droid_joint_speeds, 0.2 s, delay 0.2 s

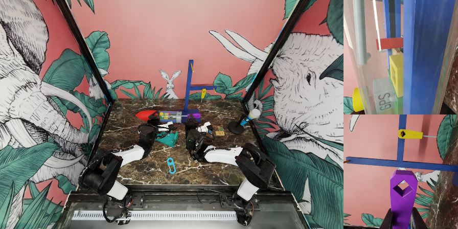R joints 50 99 49 53 54 84, 389 -59 240, 100 -8 3, 2 -7 -100, 22. L joints -26 88 37 47 -16 83, 417 138 207, 97 -20 -9, -11 -9 -99, 71. Camera -106 52 886, 62 0 -78, 0 -100 0

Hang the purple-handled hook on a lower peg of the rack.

[-0.19, -0.17, -0.25, 0.06, -0.19, 0.02, 1.00, 0.00, 0.00, 0.00, 0.00, 0.00, 0.00, 0.68]
